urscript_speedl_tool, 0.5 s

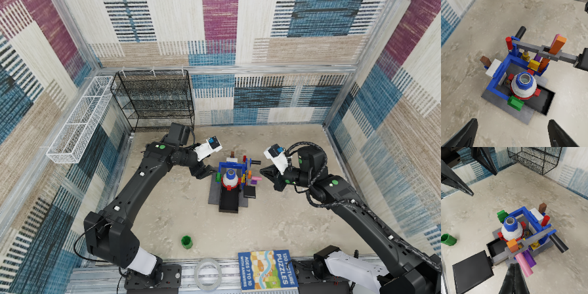R 140 654 398, -73 50 47, 60 13 79, 0. L -49 661 441, 64 71 28, 36 4 -93, 73. Camera 915, -2 79 62, 100 2 0

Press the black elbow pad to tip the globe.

speedl(in_tool([0.003, -0.088, 0.007, -0.13, -0.34, -0.13]), a=5) # right
rq_move(255) # right
speedl(in_tool([-0.025, 0.004, -0.058, 0.23, 0.34, -0.16]), a=5) # left
rq_move(50) # left
